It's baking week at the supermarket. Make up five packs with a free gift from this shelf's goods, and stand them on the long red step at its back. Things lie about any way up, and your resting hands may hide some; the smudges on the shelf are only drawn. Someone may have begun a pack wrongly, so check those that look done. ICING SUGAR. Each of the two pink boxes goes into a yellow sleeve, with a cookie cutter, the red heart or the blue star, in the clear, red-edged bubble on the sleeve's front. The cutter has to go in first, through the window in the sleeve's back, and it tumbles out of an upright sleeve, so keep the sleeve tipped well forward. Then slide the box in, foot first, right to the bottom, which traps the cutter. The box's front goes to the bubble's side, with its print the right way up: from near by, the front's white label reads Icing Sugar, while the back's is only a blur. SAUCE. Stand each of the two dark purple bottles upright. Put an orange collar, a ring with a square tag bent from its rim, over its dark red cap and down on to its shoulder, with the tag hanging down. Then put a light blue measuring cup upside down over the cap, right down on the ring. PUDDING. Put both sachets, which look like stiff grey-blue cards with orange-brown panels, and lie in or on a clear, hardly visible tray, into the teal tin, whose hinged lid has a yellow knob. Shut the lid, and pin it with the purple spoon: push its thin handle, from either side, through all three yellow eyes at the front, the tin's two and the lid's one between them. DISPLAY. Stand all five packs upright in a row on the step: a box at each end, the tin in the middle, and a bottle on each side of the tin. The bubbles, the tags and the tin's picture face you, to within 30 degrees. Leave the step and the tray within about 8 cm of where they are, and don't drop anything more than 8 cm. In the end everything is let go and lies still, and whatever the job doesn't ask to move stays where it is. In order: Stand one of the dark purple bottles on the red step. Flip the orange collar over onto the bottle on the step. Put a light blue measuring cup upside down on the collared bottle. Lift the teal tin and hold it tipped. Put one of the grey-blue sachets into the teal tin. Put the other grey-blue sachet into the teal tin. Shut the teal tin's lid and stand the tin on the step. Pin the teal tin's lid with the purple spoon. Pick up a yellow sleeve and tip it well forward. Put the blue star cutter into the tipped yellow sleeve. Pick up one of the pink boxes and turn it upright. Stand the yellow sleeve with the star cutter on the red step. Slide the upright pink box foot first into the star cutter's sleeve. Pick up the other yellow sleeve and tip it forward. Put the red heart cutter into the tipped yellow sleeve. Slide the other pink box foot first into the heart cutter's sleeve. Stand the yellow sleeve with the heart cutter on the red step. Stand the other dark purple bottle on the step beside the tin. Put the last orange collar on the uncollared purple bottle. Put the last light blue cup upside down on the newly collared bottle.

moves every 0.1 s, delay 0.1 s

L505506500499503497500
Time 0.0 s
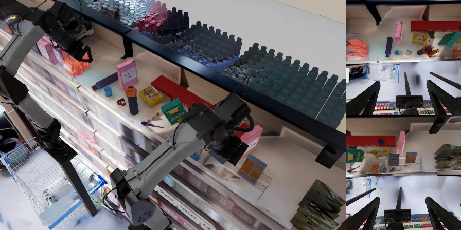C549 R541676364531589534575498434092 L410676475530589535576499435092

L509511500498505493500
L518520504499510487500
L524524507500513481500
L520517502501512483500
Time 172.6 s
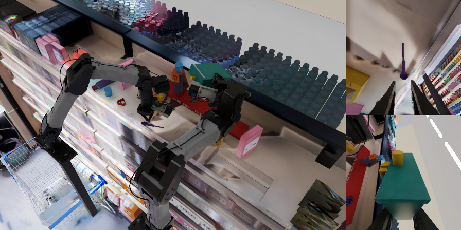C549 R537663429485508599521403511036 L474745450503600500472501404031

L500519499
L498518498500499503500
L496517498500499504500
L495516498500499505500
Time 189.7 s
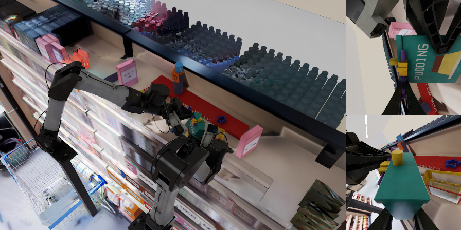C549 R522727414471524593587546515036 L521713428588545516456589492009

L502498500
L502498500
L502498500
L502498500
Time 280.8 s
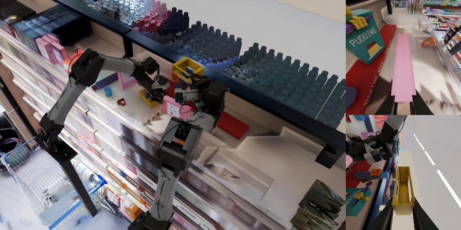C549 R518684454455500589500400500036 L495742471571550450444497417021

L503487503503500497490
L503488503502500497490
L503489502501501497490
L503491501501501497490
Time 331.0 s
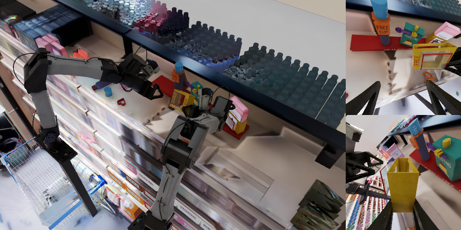C549 R514719443441535573577551537036 L479714461560575528564477426091

R492506502505498492490 L472514513499504507500
R492506502505498492490 L472514512498505507500
R493505503508498490490 L469516512498506509500
R491506503509497489490 L463520517498505511500
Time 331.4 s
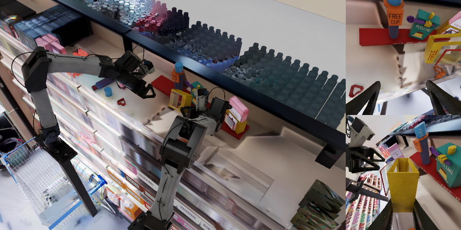C549 R513719444443534575581541543036 L472719466554581525564481425091

R492507502506498492490 L472516513498505508500
R492508503506498492490 L472517512498505508460
R493507503507498491490 L469521513497505509460
R492508503508498490490 L464525517497505512460
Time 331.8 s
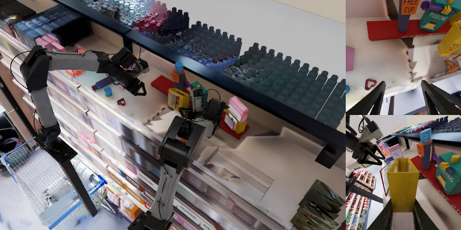C549 R511720445444532576583528549036 L463722472547585523563487423053

R492508502505498492490 L471523512497505510462
R492508503505498492490 L472526512497505510473
R493507504507498491490 L470528513496505511492
R492508504509498489490 L464531517495505513500
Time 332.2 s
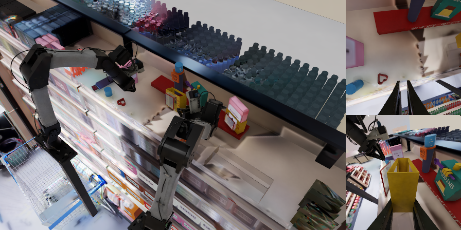C549 R509720446445529578583512554036 L451728479536591520561493421015

R493510503505499492490 L472526513496504510500
R493512503505499492490 L474522514497505509500
R494512504506499491490 L472520515497505510500
R493514504507498490490 L466524519496504512500
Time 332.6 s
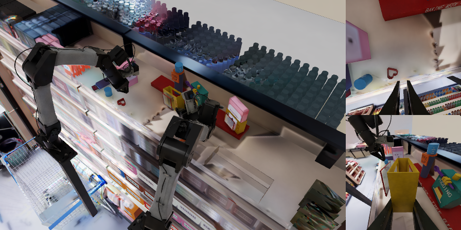C549 R507719447446526580582499557036 L443734482527595516559496419015

R494515503504499493490 L476518517498503509500
R493518504506499491490 L478520518498502508500
R491521505508498489490 L477524518498502509500
R492523504505499491490 L478523516498501508500
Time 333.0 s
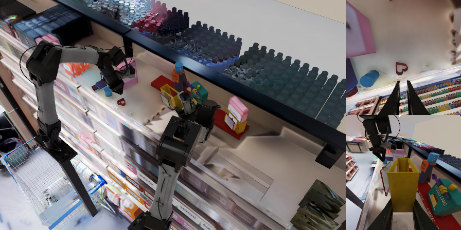C549 R505717448446521581579481558036 L436740487519597511557498418015

R491528505505499490490 L488525509498500505500
R492531506507499488490 L499526505
R490534507509498486490 L502521503
R489535507509498485490 L498518499
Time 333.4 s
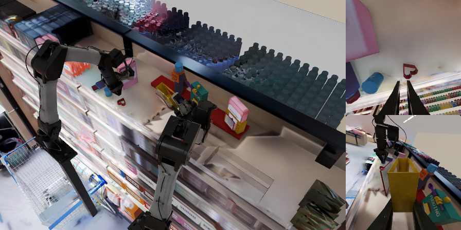C549 R502717450445515582571457555036 L434746490516598511557500418015

R490535507509498484490 L496512498
R490534507510498484490 L496510499
R491533507511498484490 L496510499
R490534507511498484490 L496510499
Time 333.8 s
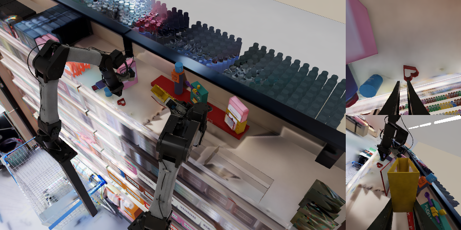C549 R499719451444509582558433547036 L434747490516598511557500418015

R490534507510498484490 L496508498
R489533507511498484490 L496506497
R490530508512498483490 L497504497
R490530509512498483490 L498503498
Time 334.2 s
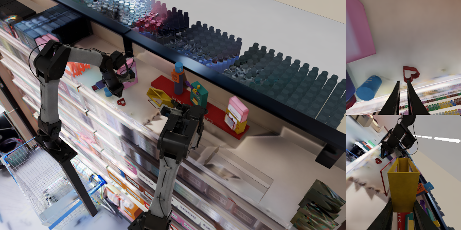C549 R495722452441505581542417536036 L433749490515598510557500418015

R490528510513498483490
R491524511513498484490
R493521510509499488490
R494519510509499489490
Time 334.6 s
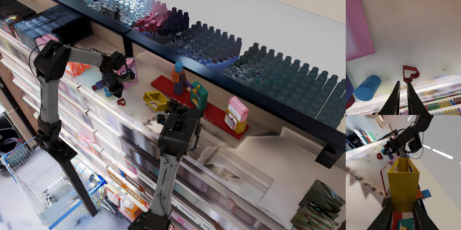C549 R492725453440503580528407524036 L433749490515598510557500418015

R494518510509498489490
R493520510508498490490
R493520509507498492490
R493520509506499493490
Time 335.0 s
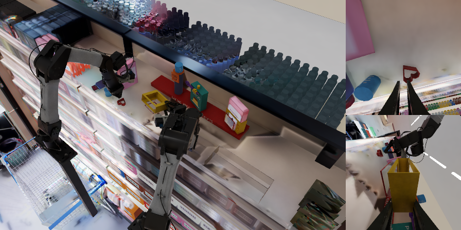C549 R491725455437499578514402511036 L433749489515598510557500418015

R495519508503499496490
R497519507
R499517506
R499518506497501501490
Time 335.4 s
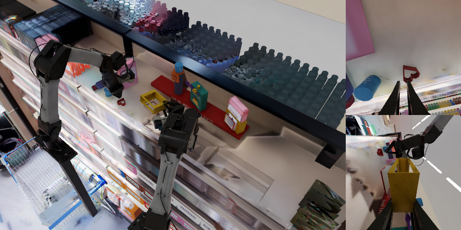C549 R490726455436499577510401507036 L433749489515598510557500418015

R499518506496501501490
R500518506496501502490
R500515504496501502490
R500511503497501502490
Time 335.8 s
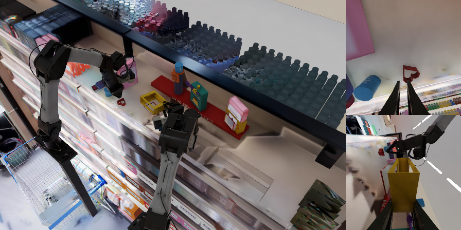C549 R489730456436500577511401509036 L433749489515598510557500418015

R500504502
R501501502
R501500502
R502500502
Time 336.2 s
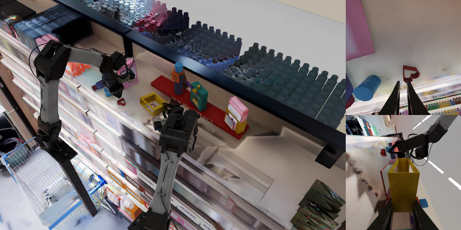C549 R489730456436500577511401509036 L433749489515598510557500418015

hold
hold
hold
hold
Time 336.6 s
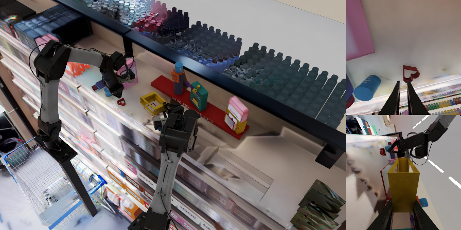C549 R489730457436500577512401510036 L433749489515598510557499418015

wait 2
L500501500
hold
L500506500
L501509500500499500500
L501512500
L501511501
L501509501
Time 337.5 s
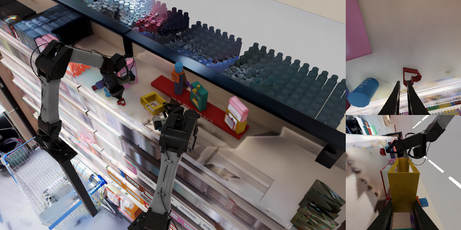C549 R489730457436500577512401510036 L433753490514599509558499418015

L502507501
L502507502
L502508503
L502505502
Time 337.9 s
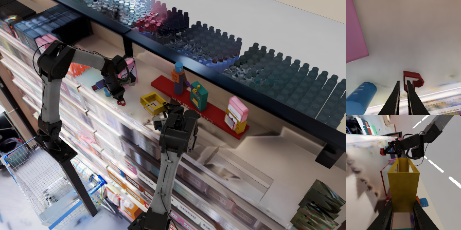C549 R489730457436500577512401510036 L434755490514598509558499419015

L501502501
hold
L501499501
L501499501
L501499501
hold
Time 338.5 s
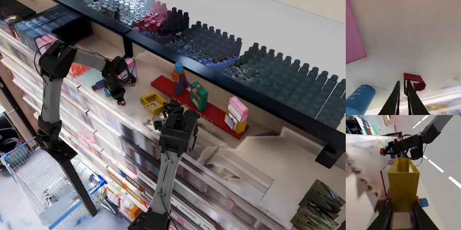C549 R489730457436500577512401510036 L434756490514599509558499419015

hold
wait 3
L500499500501500499485
L500499500501500499485
hold
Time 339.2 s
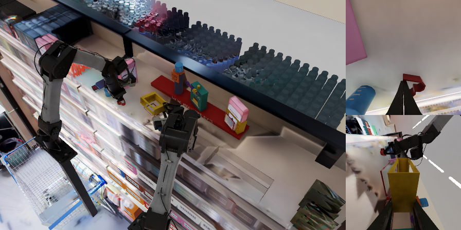C549 R489730457436500577512401510036 L434756490515598510558499419002

hold
hold
hold
hold
hold
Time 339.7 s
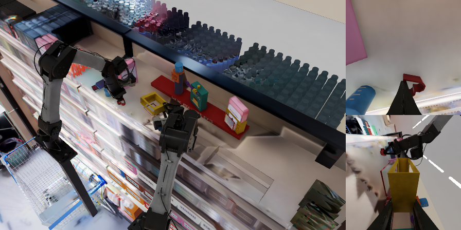C549 R489730457436500577512401510036 L434756490515598510559500419002

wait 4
R493500497501499496490 L502487502
R486500494503498493490 L503475504502500499499
R478505503504497492490 L505460507503500497499
R471510513503497493490 L510447513506500495499
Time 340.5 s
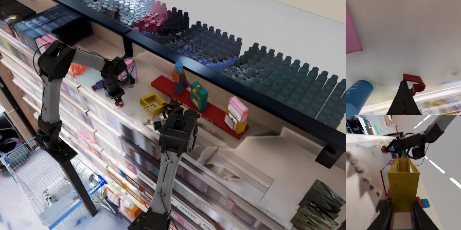C549 R486732457435503576507401510036 L432752487512599506559498419002

R475509515503498495490 L513450516507500495499
R486507511502500497490 L514449517506499495499
R496504504 L511450513504498496499
R500501503 L511455513504498496499
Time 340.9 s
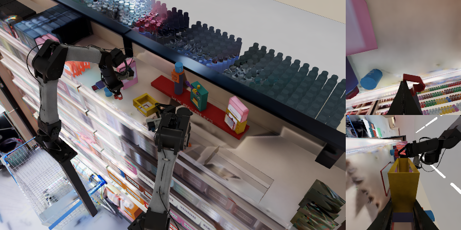C549 R481735460433504575505401509036 L432740488512599507559498419002

R500499502 L517451510504497496499
L522450505503495497499
L526449501503495497499
L533456496503495497499
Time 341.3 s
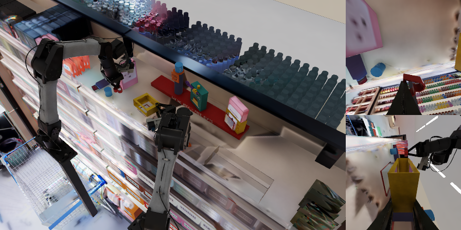C549 R481735460434504575504400509036 L437727487512599506561498421002

L537464491502494498499
L540471487501494498499
L529484494500494499499
L529493493499494500499
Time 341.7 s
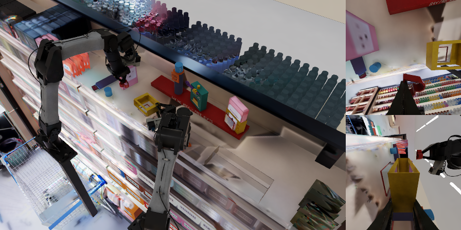C549 R481735460434504575504400508036 L447717481513599507563497422002

L532496489499495501499
L540495484500495501499
L533495488500497500499
L532498489500496500499
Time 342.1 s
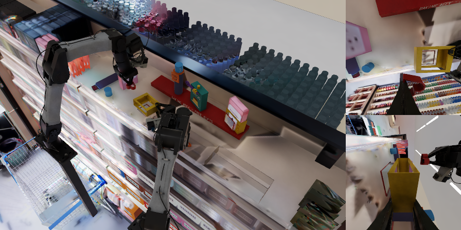C549 R481735460434504575504400508036 L456716475511599505564497423002

L532500488500496501499
L534501487500496501499
L530502487
L523507492
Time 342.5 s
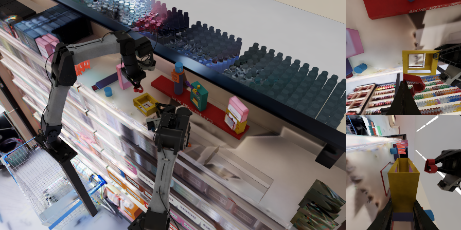C549 R481735460434504575504400508036 L463716470509599504565497424002

L516511496500497500499
L514514497
L514516497500499501499
L510515497
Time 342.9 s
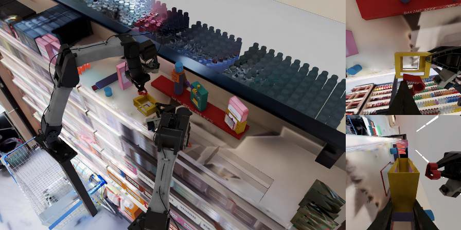C549 R481735460434504575504400508036 L467718467510599504566497425002

L507517499
L506518501
L505519501
L504519501500500501499
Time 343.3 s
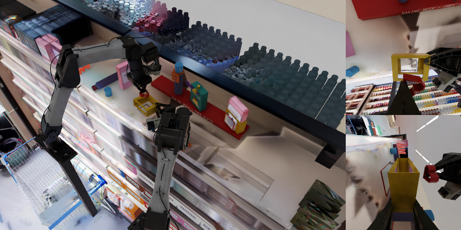C549 R481735460434504575504400508036 L468720467510599504566496425002

L505519501
L503515500
L504509500
L504507500
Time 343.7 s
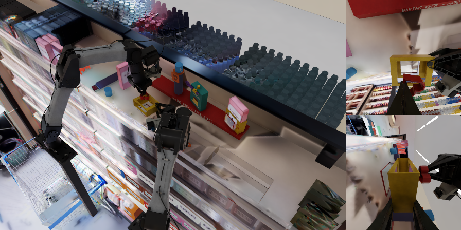C549 R481735460434504575504400508036 L468723467510599504566497425002

L505506501
L504506501
L504506501
L504506500
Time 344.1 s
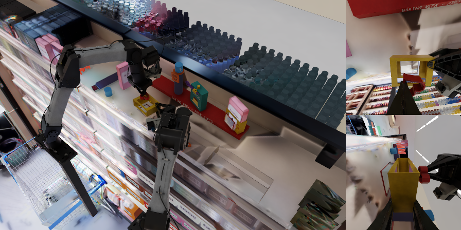C549 R481735460434504575504400508036 L468724467510599504566497425002

L503506500
L502504501
L501500501
L501498502
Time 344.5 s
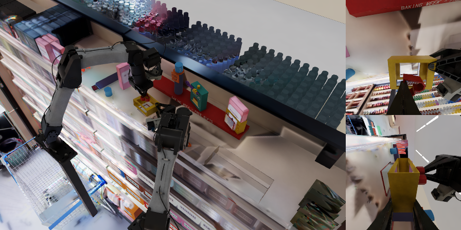C549 R481735460434504575504400508036 L468725467509600504566497425002

L502497502
L501497501
L501497501
L501497501
L501497501
L501497501
L501497501
L501498501
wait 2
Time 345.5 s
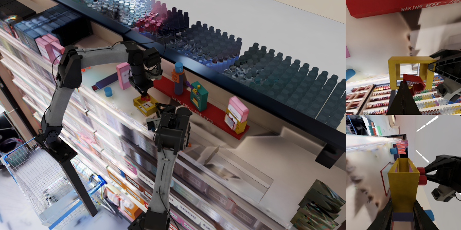C549 R481735460434504575504400508036 L469725467509599504566497425002

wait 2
L499501500
L499503499
L499507498
L497512498
L494517496498500503499
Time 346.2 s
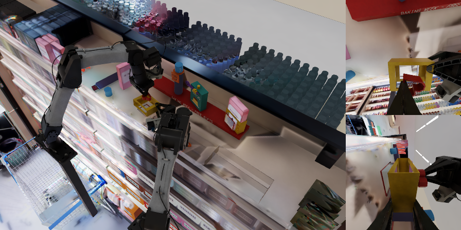C549 R481735460434504575504400508036 L470725468512599506566496425002

L492519494497500504499
L493519495498500503499
L492523494497500503499
L491524493497500504499
